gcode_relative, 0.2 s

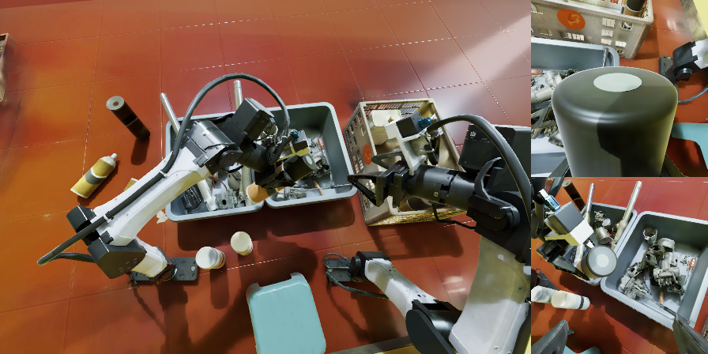R 192 -208 397, 50 60 -62, 58 -76 -27, 86. L 228 -62 285, -6 -74 -67, -97 -10 20, 57. Camera 6 4 818, 37 -2 -93, 1 -100 2

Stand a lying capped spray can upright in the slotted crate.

T1 G91 G1 X1.1 Y18.6 Z8.6 A0.8 B-0.5 C3.6 S87.0
T2 G91 G1 X5.6 Y3.0 Z5.0 A-1.4 B-2.6 C-1.8 S16.2
